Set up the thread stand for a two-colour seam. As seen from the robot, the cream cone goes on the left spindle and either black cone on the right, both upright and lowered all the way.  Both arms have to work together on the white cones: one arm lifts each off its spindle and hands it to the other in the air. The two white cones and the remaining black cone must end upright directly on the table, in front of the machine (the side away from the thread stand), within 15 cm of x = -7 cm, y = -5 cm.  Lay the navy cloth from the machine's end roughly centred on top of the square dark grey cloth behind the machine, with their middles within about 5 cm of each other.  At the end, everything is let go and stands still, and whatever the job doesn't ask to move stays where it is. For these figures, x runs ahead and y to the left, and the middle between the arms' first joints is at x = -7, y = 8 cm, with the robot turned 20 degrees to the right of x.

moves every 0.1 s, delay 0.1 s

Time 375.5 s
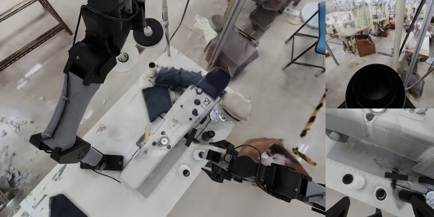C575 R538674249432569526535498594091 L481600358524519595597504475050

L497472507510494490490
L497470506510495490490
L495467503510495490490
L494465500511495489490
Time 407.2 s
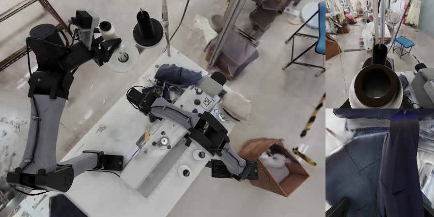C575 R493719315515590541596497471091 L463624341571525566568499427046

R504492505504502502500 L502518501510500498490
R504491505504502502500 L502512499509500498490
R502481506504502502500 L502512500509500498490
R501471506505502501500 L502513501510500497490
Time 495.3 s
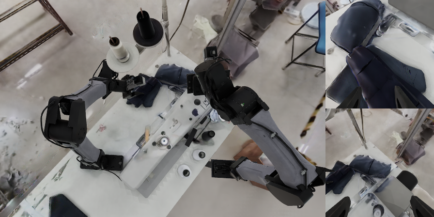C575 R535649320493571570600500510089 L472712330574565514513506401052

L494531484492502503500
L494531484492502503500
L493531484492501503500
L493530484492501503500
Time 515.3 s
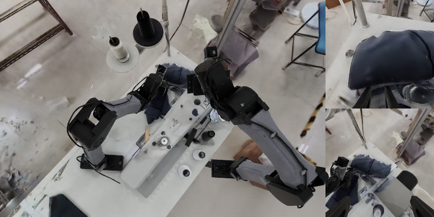C575 R535649320493571570600500510090 L496715344535565568589500454022

L513460535518503491500
L511463531517502492500
L510465530516501493500
L508463529516501493500
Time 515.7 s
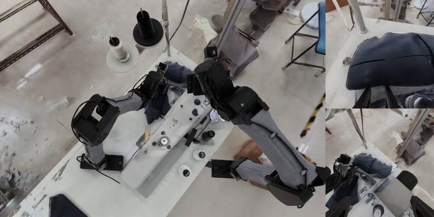C575 R535649320493571570600500510090 L498717348538563568588499452022

L508463529516501493500
L507464529516500493500
L507465529515500493500
L507465528515500493500
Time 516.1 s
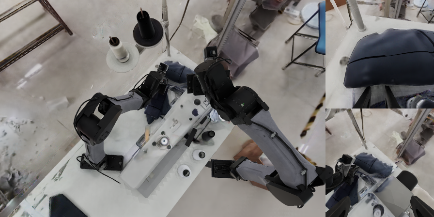C575 R535649320493571570600500510090 L498718348538564567587499451022

L507462528516500493500
L506460528516500493500
L506460527516500493500
L506460527516500493500
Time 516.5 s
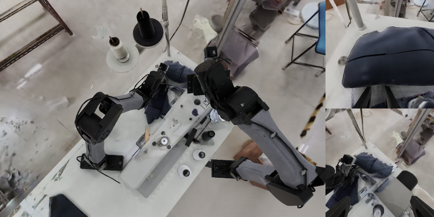C575 R535649320493571570600500510090 L499719348538564567587499451022

L506460527516500493500
L507461525515500493500
L507467519513500493500
L507474513510500494500
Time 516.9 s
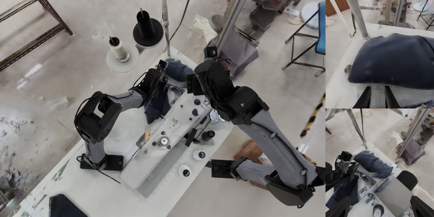C575 R535649320493571570600500510090 L499715352539560570587501451022

L505480508507500495500
L504484506505500496500
L502488504504500497500
L501491503502500498500
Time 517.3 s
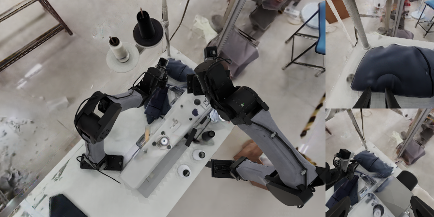C575 R535649320493571570600500510090 L500711355541554574587501451022

L501494501
L500496500
L500496499
L501496500
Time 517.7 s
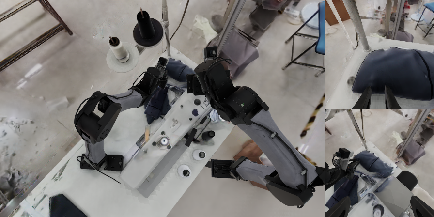C575 R535649320493571570600500510090 L500710355541553574587501451022

L500497500
L500497500
hold
hold
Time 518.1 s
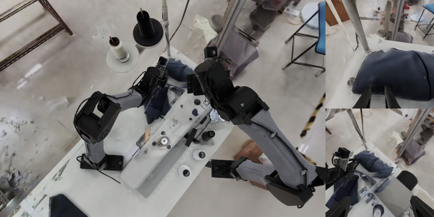C575 R535649320493571570600500510090 L500709355542552575587500451022

hold
L499502499
L499502499
L500502499
L500502499
L499497498500500500500
L499493497501500500500
L498485497502500499500
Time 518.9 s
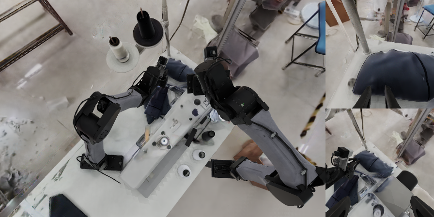C575 R535649320493571570600500510090 L500708356542551575587500451022

L498482495502500499500
L497486494502500500500
L496493493
L496504493
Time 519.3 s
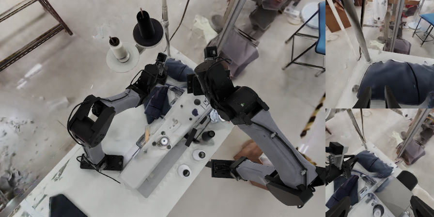C575 R535649320493571570600500510090 L501699356544545578587499451022

L496512493497500503500
L500515497497500503500
L504516502497500503500
L509515508497501503500
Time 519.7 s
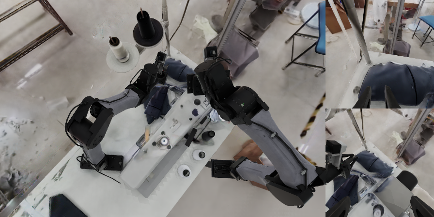C575 R535649320493571570600500510090 L501697356544544578587499451022

L514516513497501503500
L517523515496501504500
L516532513494502505500
L515535512493502506500
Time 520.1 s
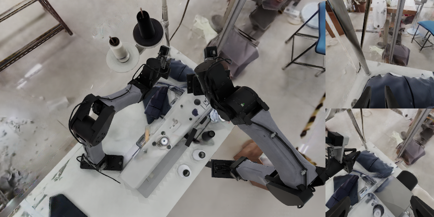C575 R535649320493571570600500510090 L505692362545541579587499451022

L516534512494502505500
L515532510494503505500
L513533508494502505500
L508533503494502506500
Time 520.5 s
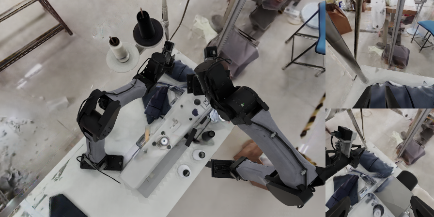C575 R535649320493571570600500510090 L510693367546541579587499450022

L505533499495502506500
L502538496493502506500
L502542496492501507500
L502546496491501507500
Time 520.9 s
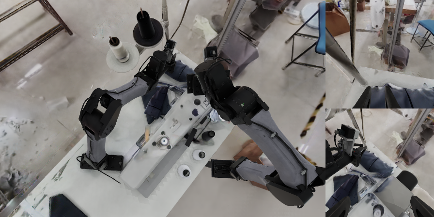C575 R535649320493571570600500510090 L511694369546543578586499449022

L501548496491501507500
L501543496492501507500
L501541496492501506500
L502539496492501506500
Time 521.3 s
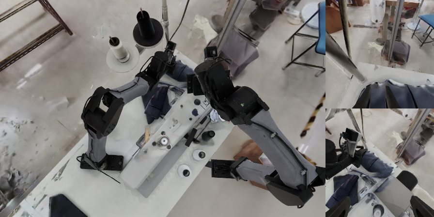C575 R535649320493571570600500510090 L511698369545547576586499449022

L501539496492501506500
L501542495492501506500
L501543494492501506500
L501543494492501506500
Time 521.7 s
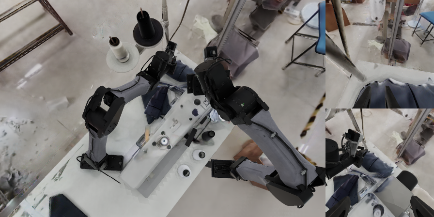C575 R535649320493571570600500510090 L511700369544549575586499449022

L501539495493501506500
L501534495494501505500
L501532495494501504500
L501531495494501504500
